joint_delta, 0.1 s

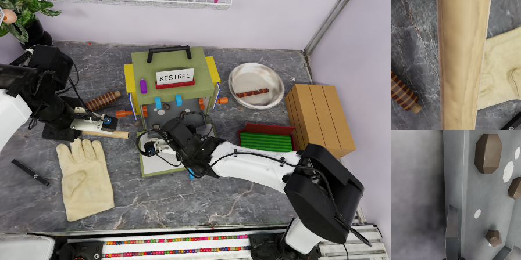R joints 51 106 60 -7 27 -58, 335 -11 57, 69 12 -72, 70 13 70, 6. L joints -9 87 80 -73 -1 88, 293 258 171, 16 -2 -99, -98 13 -16, 19. Camera 12 22 734, 44 -10 -89, -5 -99 9

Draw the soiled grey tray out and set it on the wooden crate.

R537459455486534553494 L500500500500500500486
